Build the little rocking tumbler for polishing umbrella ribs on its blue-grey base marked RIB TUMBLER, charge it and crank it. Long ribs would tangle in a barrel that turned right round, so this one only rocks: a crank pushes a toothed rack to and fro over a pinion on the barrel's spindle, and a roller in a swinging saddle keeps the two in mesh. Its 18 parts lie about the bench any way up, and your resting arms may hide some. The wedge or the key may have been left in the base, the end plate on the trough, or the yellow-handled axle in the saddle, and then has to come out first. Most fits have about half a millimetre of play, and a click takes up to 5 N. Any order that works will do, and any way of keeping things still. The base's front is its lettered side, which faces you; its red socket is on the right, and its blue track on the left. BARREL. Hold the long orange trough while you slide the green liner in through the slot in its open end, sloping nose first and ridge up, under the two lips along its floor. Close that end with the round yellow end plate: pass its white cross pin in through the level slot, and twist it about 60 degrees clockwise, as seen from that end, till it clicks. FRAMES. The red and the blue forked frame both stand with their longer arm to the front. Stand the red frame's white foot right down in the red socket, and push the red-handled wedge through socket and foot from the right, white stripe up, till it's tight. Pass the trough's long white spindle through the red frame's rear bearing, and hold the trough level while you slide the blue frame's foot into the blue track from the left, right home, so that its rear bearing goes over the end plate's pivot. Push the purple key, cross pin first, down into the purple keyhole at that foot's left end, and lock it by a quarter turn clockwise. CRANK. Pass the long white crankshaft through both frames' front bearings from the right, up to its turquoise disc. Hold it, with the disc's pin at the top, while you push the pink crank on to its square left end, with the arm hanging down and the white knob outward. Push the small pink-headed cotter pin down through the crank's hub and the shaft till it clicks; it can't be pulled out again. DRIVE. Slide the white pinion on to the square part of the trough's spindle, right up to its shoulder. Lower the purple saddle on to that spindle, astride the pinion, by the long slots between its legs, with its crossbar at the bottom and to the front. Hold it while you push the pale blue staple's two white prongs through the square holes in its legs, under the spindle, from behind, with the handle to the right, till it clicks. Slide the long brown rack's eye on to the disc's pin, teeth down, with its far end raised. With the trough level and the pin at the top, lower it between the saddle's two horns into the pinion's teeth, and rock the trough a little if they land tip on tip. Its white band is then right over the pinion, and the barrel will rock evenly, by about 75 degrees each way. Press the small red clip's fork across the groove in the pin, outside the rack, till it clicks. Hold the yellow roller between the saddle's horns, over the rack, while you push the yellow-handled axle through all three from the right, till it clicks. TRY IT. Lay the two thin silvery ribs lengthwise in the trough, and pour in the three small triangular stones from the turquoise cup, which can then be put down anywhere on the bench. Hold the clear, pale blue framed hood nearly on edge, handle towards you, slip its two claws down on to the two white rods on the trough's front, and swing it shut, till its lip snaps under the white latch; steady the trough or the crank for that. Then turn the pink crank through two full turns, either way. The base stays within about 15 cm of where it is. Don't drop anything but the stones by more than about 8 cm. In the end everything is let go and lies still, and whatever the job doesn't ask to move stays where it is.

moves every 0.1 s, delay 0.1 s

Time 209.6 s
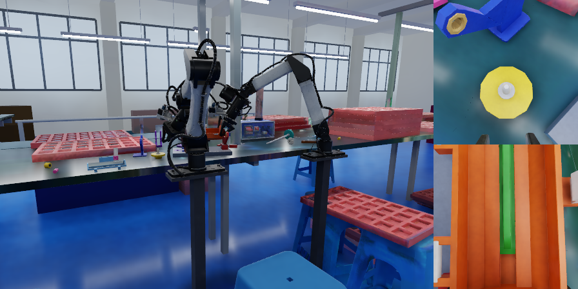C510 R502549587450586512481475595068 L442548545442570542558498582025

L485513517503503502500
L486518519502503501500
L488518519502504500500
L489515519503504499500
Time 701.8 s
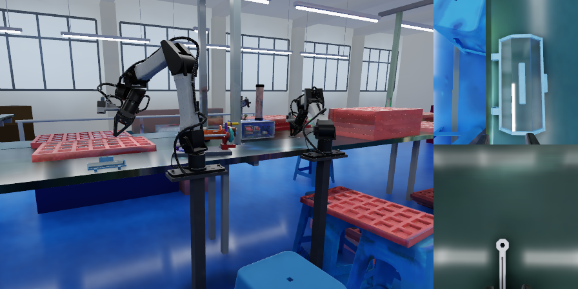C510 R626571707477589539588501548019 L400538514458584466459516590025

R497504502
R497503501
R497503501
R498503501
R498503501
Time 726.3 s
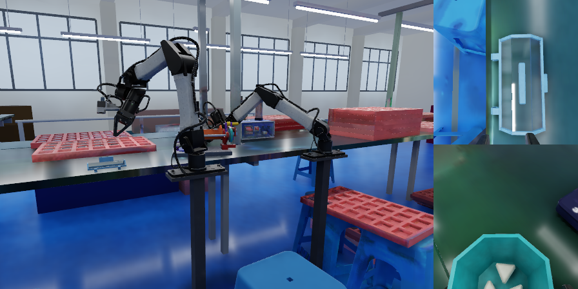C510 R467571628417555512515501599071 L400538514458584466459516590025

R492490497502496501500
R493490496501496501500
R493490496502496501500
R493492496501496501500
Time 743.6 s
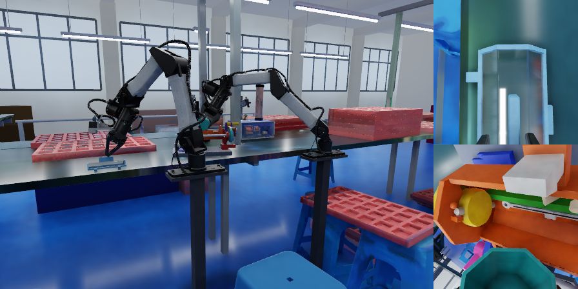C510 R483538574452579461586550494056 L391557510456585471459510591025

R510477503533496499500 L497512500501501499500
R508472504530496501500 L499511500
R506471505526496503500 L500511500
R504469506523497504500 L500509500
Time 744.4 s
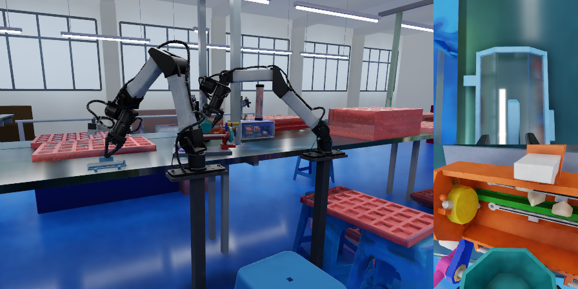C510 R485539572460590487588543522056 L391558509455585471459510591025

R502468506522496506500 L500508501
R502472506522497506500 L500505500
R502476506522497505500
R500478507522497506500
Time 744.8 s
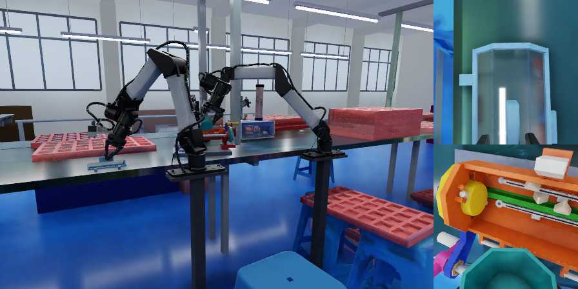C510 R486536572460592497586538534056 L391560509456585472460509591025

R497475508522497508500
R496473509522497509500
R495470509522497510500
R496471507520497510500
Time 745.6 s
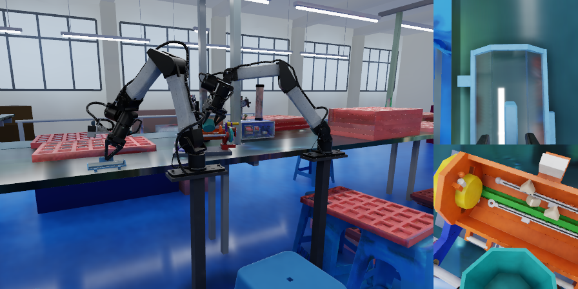C510 R488538571460591512581529551056 L391560510456585472460509591025

R495472508509502510500
R495472508509503509500
R496472508508503509500
R496474506507502508500
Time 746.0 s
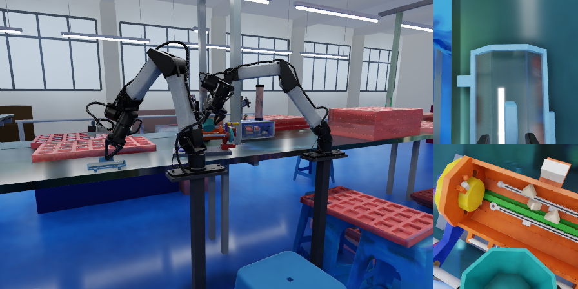C510 R488536572458590515581529551056 L391560510456585472460509591025

R497481504506502507500
R498491503504501504500
R499501502
R499505502
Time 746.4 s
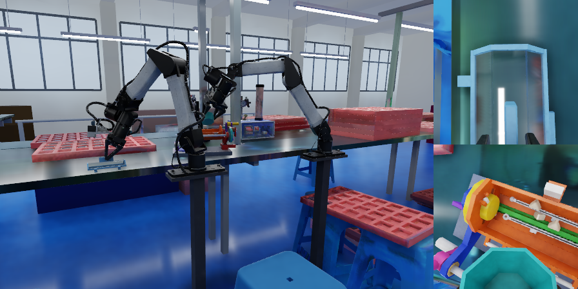C510 R487529573452585520579532552056 L391560510456585472460509591025

R499505501
R500506500
R500506500
R500506500
R500506500
R500505500
R500505500
R500505500
R500505499
R500505499
R500505499
R500505499
R500505499
R500504499
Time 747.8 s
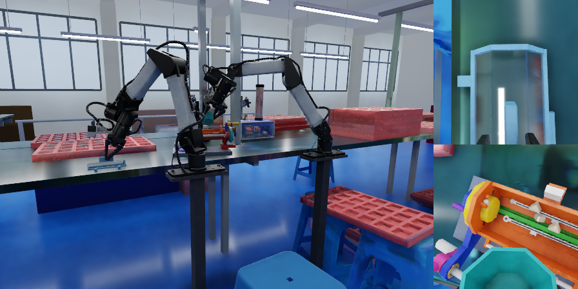C510 R487530573452585520579532552056 L391560510456585472460509591025

R500503499
hold
hold
hold
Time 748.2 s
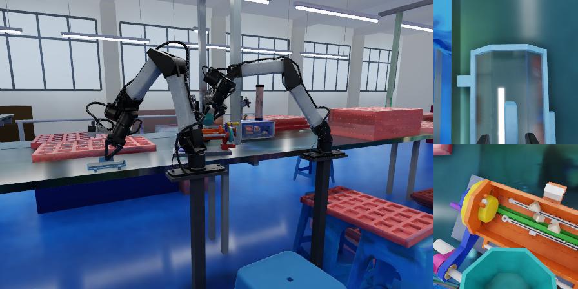C510 R487531573453586520579532552056 L391560510456585472460509591025

L500500500500499499475
L500500500500499499475
L500499500500500500491
L499499501500500500493
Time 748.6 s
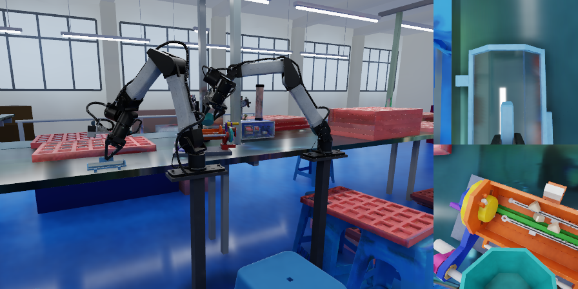C510 R487531573453586520579532552056 L391560510456585472460509591008

L499499501500500500493
L499500501500500500493
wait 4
R502493500500500499500 L502492499499500498493
R504487500500500498500 L505485498499500497493
R507480503500500500500 L506474497499500497493
R509472507501501502500 L504465498499499498493
R521471510502501503500 L503452502501500501493
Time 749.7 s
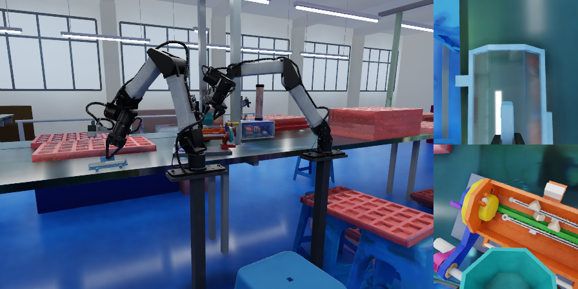C510 R487530573454586520580531552056 L393558508461587469461515591008

R533467513503501504500 L503443505502500503493
R538464516503501505500 L505441505502501504493
R538458519504502509500 L509440508503502505493
R535459520505502512500 L514440512503503505493
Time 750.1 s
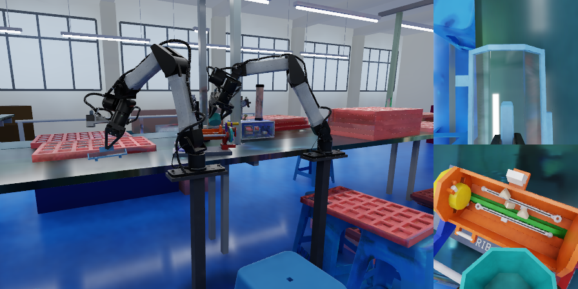C510 R498529576457588521581528552056 L392546509462587469461515591008

R538466519505502511500 L518440515503504506493
R537471522506502510500 L520439516504505506493
R534474525506502510500 L523440513504505507493
R534476527507502510500 L524441511504505506493
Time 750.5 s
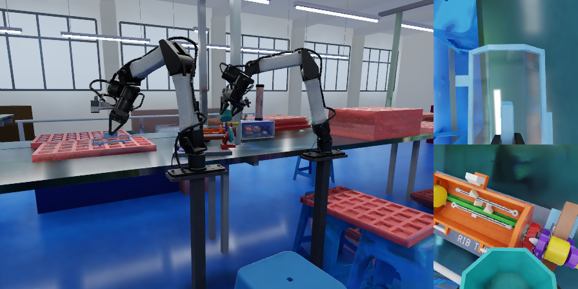C510 R512527581455586524581528551056 L396533514459587472465513593008

R534479528507502510500 L527442510504505506493
R533480528508502510500 L529444510504505507493
R531481528509502511500 L531445509504505507493
R530483528509502511500 L533447509505507507493
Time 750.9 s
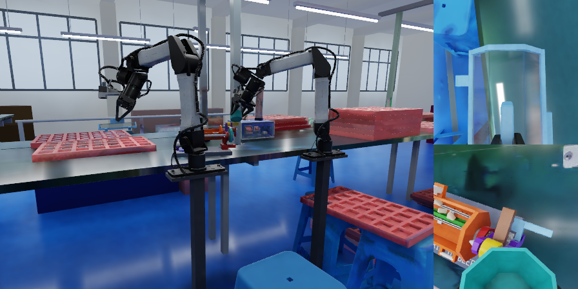C510 R525528589455584529583528549056 L404520518455586477472511595008

R530484529510502510500 L534449510505507507493
R529484530510502510500 L535451510505508507493
R528485530511502510500 L537455513506509507493
R528487530512502510500 L537459515506510508493
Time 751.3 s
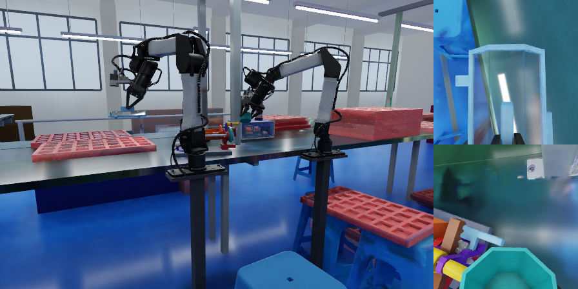C510 R537531598454581536584527547056 L413510524451586484481507598008

R527488529513502509500 L538462515507511508493
R526488530513502509500 L537465517507512507493
R525488532514502508500 L536467518508512507493
R524488533515502508500 L536470519508513507493
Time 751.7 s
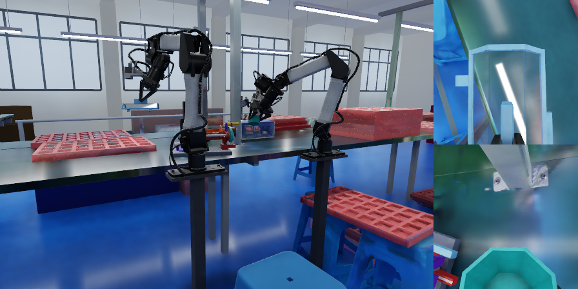C510 R548536606455578544586524545056 L424503532448585495496504600008

R524488534515502508500 L537474520508513507493
R523487534516502507500 L537476520509513506493
R523486536517503507500 L536476520510513506493
R511481526514501507500 L523478510509508506493
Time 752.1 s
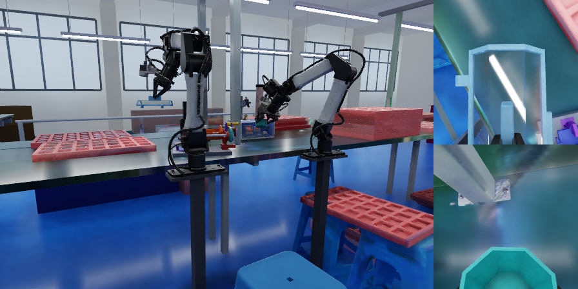C510 R559541616458574552589520542056 L437502542448585506514501599008

R512481527515501506500 L523478510509508506493
R514480530516501506500 L526479512509509505493
R523485535517503505500 L534479518510513505493
R516482527514502505500 L524479512510509505493
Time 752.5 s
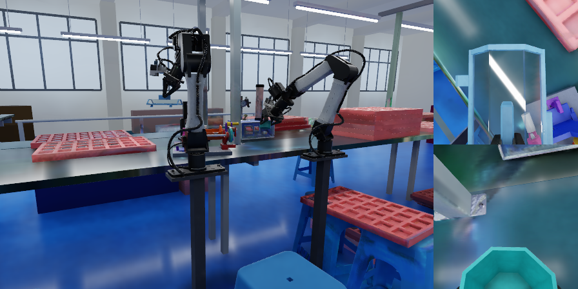C510 R567544624461571559591516539056 L446501548449585515527499596008

R514479528515501504500 L523480511509509504493
R515478532517501504500 L525479513509510504493
R524483537517504502500 L534479518509514504493
R517485528514503501500 L524482513508510503493
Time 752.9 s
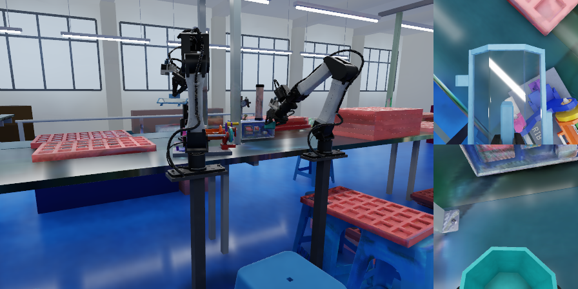C510 R575544632465565567592513536056 L456499553452584525540496591008

R515485529514502501500 L523484513507510503493
R517484533514502500500 L525485516506511503493
R525487540515504499500 L535485521506515503493
R517486531513502500500 L525486516505511503493
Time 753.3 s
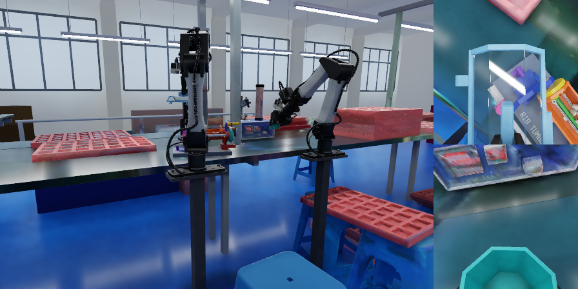C510 R583546640471563572595507532056 L466498558456584532552496585008

R511483533513501500500 L524486515505511502493
R509481538514501500500 L527485517505512502493
R513481548514503500500 L536484521505516502493
R512479554515503500500 L540485522504518503493
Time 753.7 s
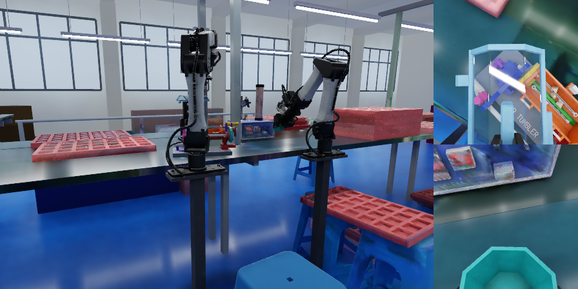C510 R589552647477563574596502528056 L475497564460584537562495578008

R507472560518502501500 L540486521504518503493
R505471561519502502500 L540486521504518502493
R501469547517501503500 L527486514504513502493
R501477538515500503500 L527487515504512502493
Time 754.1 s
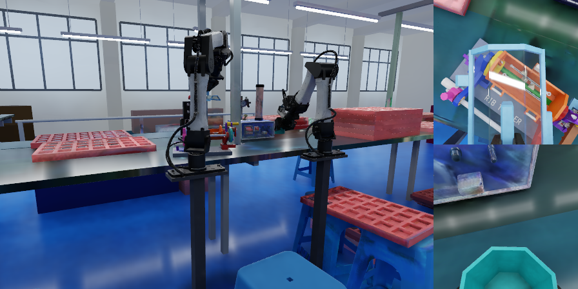C510 R593555659481560577597499525056 L487496571466584543575497566008

R500484532514500503500 L531488516504514501493
R501494533513501502500 L540488520504517501493
R501488528512501502500 L531489515504513501493
R499483524513500503500 L532491515504513501493
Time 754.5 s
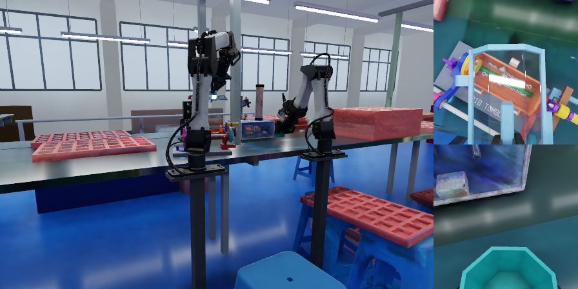C510 R594563663482561577597498524056 L497496576470583546583499556008

R499479522514500503500 L535492516504514500493
R499485520512501503500 L543492519505516500493
R499487516510500503500 L534492515505513499493
R500488514509500503500 L535495515505512499493
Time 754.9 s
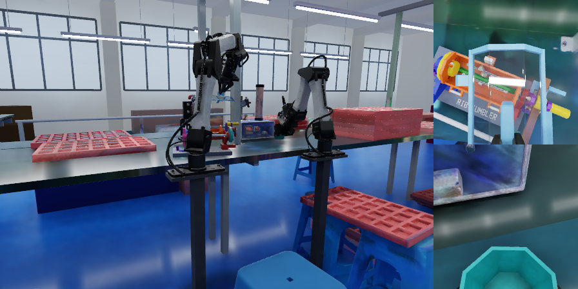C510 R593565665481558579597498524056 L506498580473584548589502546008

R500489513509500503500 L537495518506513498493
R500493511508500502500 L546497522506515498493
R500492509507500502500 L538495518506512497493
R500493508507500502500 L538498519506511497493
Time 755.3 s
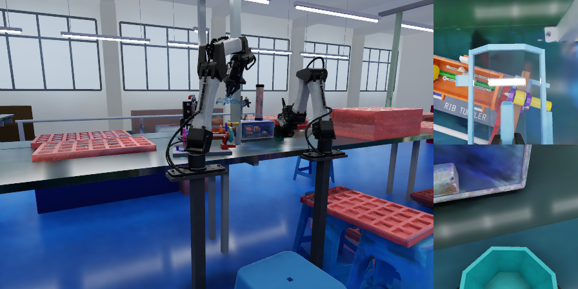C510 R593567666481557580597498524056 L516502584477584549593505536008

R501495508506500502500 L539499519507511497493
R501500507505500502500 L546502522507513497493
R501499506504500501500 L539500518507511496493
R502500503 L538502518507510496493
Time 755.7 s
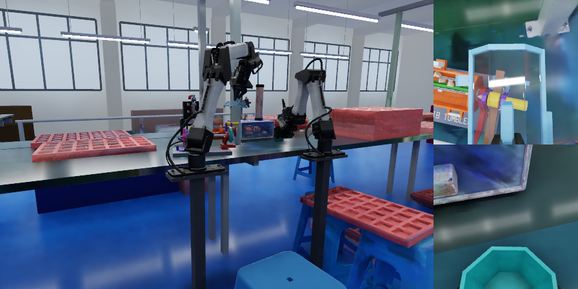C510 R593567667481553582597498524056 L525507588480585549596507528008

R502500501 L537504519507510496493
R503501500500500500500 L542509522506511496493
R503501500 L537505519506509496493
R503501500 L536507519506509496493
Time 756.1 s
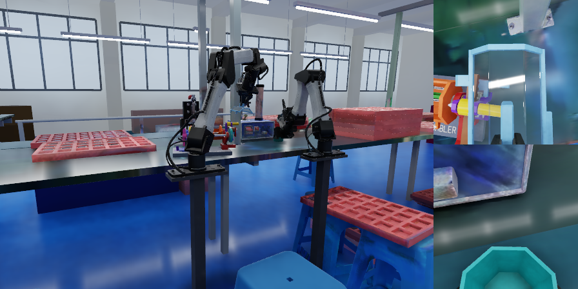C510 R593567667481553583597498524056 L532514592482585549597508521008

R503501500 L535508519507509496493
R503501500 L538513522507509495493
R502501500 L533508518506508495493
R502501500 L533514517505507496493
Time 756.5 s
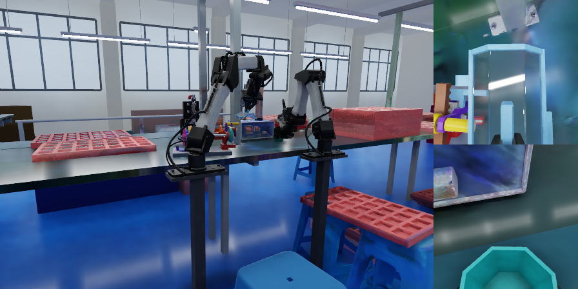C510 R593567667480553583597498524056 L538522596484585550598509516008

R502501500 L533516517505508496493
R502501500 L536520519506508496493
R502501500 L532512516506507495493
L531517514505507496493
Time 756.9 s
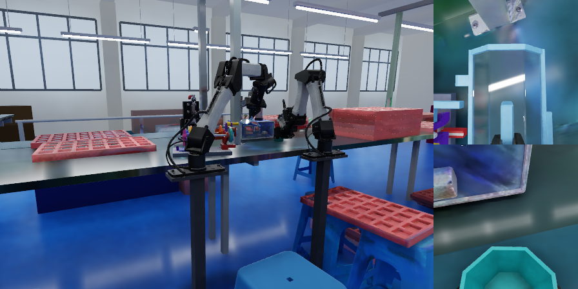C510 R593567667480553582597498524056 L544530600486586549599510511008

L530521513505507496493
L532529514505508497493
L528523511504507497493
L526526510504506497493
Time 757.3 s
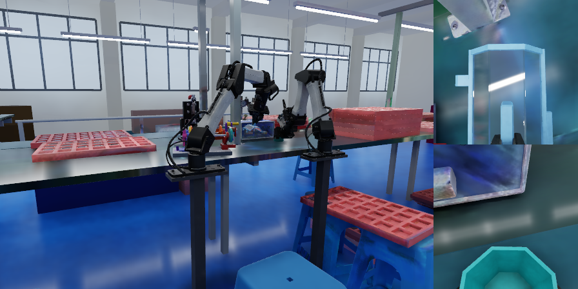C510 R593567667480553582597498524056 L548540602487586549599511508008

L524526509504505496493
L522525508505505496493
L519527506504504496493
L517524504504504496493
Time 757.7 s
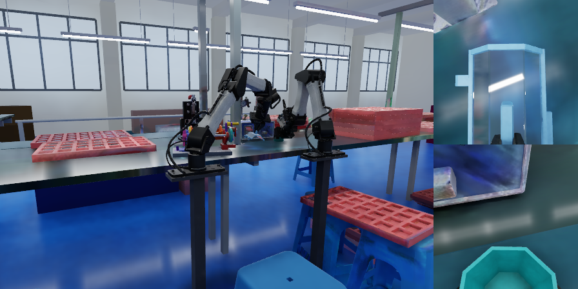C510 R593567667480553582597498524056 L549549603487586549599512506008

L517514504505503496493
L516510504505503496493
L516508504505503496493
L514509503505503496493
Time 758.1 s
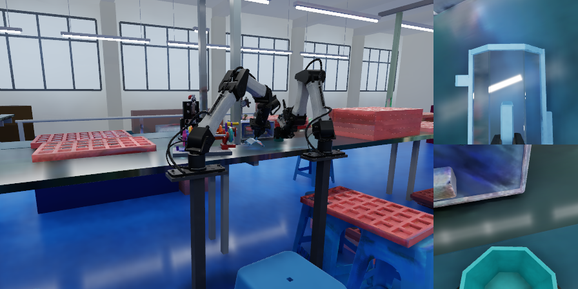C510 R593567667480553583597498524056 L550555603487586549599512506008

L513508502504503497493
L513506502504503497493
L514504503504503497493
L513505502504503497493
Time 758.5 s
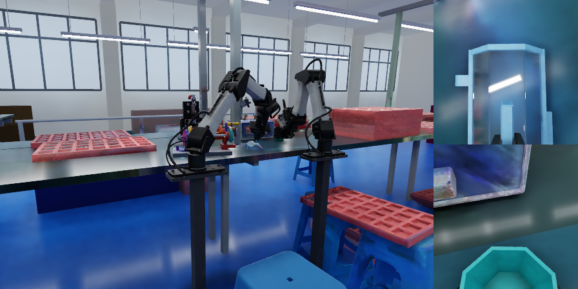C510 R593567667480553583597498524056 L549558603487586549599512506008

L513507501503503497493
L512505501503503498493
L512503501503503498493
L512502501502503498493
